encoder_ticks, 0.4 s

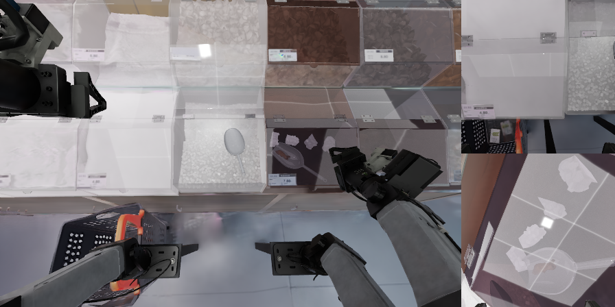R joints -39 63 22 -8 -30 35, 262 -335 180, 76 2 -65, -57 -45 -68, 70. L joints 12 77 98 -83 6 12, 277 271 415, 48 0 -88, -2 -100 -2, 92. Camera 51 -3 671, 43 -2 -90, -2 -100 2
1605,2761,2301,1954,1710,2444,70,2185,2921,3167,1100,2113,2185,92

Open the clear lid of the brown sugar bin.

1301,3080,2229,2014,1387,2102,70,2185,2921,3167,1100,2113,2185,92
